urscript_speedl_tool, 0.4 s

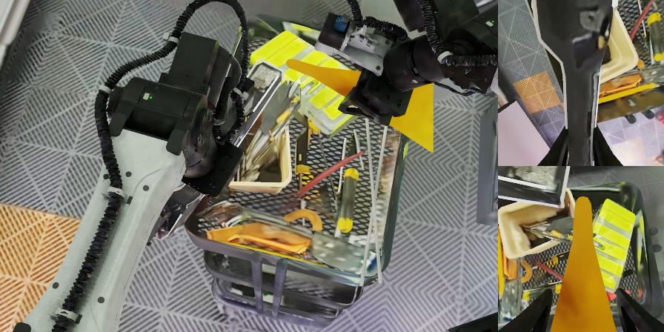R 148 679 382, -46 86 22, 37 -4 93, 69. L -56 684 259, 11 98 16, 85 -1 -52, 25. Camera 859, 0 93 36, 100 0 0

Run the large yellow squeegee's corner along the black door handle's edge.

speedl(in_tool([-0.004, 0.019, -0.001, 0.01, 0.00, 0.00]), a=5) # right
rq_move(180) # right
speedl(in_tool([0.000, 0.000, 0.000, 0.00, 0.00, 0.00]), a=5) # left
rq_move(255) # left
